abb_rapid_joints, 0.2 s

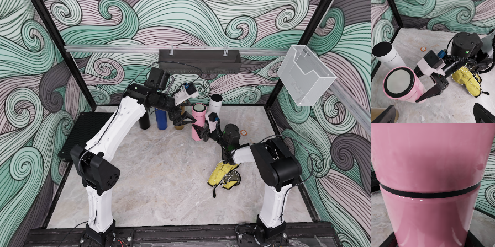R joints 19 114 49 62 -25 -1, 458 -75 170, 72 69 -2, 69 -72 1, 64. L joints -28 115 126 -59 40 37, 388 -22 319, 15 -81 -57, -98 -17 -2, 91. Camera -94 21 828, 64 -3 -77, -2 -100 2
T_ROB_R: MoveAbsJ [19.5,113.7,49.2,62.2,-25.5,-1.3], vmax, fine, tool0;
T_ROB_R: g_MoveTo 64.4;
T_ROB_L: MoveAbsJ [-28.4,115.1,125.9,-59.0,39.9,37.0], vmax, fine, tool0;
T_ROB_L: g_MoveTo 91.0;

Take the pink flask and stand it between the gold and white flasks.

T_ROB_R: MoveAbsJ [27.9,126.0,65.5,60.4,12.7,1.0], vmax, fine, tool0;
T_ROB_R: g_MoveTo 23.8;
T_ROB_L: MoveAbsJ [-29.1,116.3,124.3,-60.2,38.4,37.6], vmax, fine, tool0;
T_ROB_L: g_MoveTo 92.1;
